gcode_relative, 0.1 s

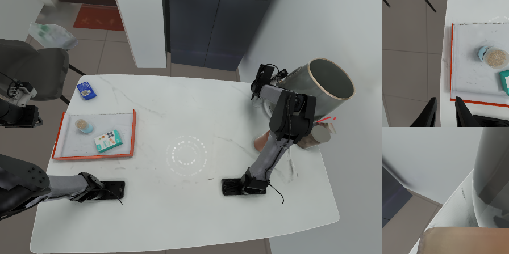R 518 -508 71, 49 -71 -51, -86 -48 -17, 12. L 231 498 173, 15 13 -98, 5 -99 -12, 26. Camera -7 2 732, 37 -10 -92, -3 -99 10

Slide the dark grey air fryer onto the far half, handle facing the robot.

T1 G91 G1 X0.1 Y2.0 Z-0.9 A0.0 B0.2 C0.2 S0.0
